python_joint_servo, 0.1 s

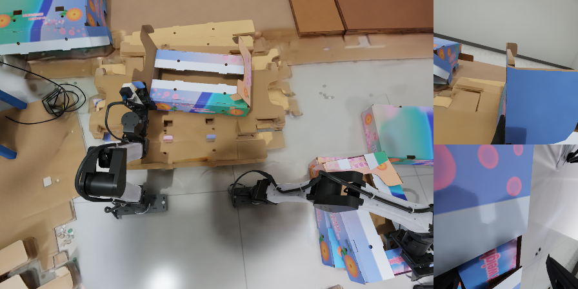R joints -115 118 114 -67 30 -34, -269 -617 198, -56 -6 -82, -82 -6 57, 91. L joints -8 86 23 71 -2 -15, 406 179 233, 99 -10 13, -14 -96 26, 3. Camera -151 -29 1017, 36 -6 -93, -8 -100 3
right.servo_j([-2.002, 2.051, 1.986, -1.168, 0.516, -0.601])
right.gripper.move(0.091)
left.servo_j([-0.140, 1.509, 0.407, 1.231, -0.031, -0.256])
left.gripper.move(0.003)

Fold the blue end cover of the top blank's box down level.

right.servo_j([-2.016, 2.063, 1.973, -1.149, 0.503, -0.632])
right.gripper.move(0.092)
left.servo_j([-0.142, 1.498, 0.409, 1.219, -0.045, -0.253])
left.gripper.move(0.000)
